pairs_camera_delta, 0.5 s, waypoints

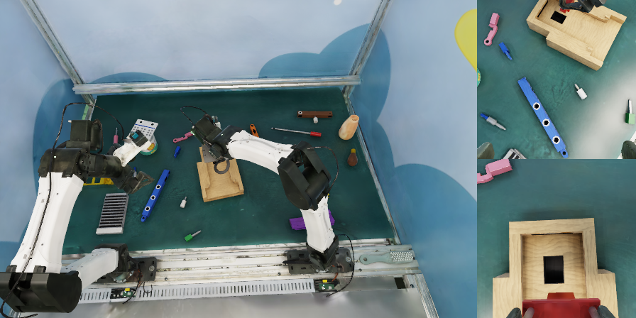R -73 -23 1004, -11 4 99, 98 -16 12, 53. L -279 29 812, 43 9 90, 67 63 -39, 91. Camera 946, 0 -54 -84

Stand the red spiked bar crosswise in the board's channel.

R: position x=-12 y=+3 z=+28 rotation rx=+0.0 ry=-0.5 rz=-0.9 grip=-11 | L: position x=+0 y=+0 z=+0
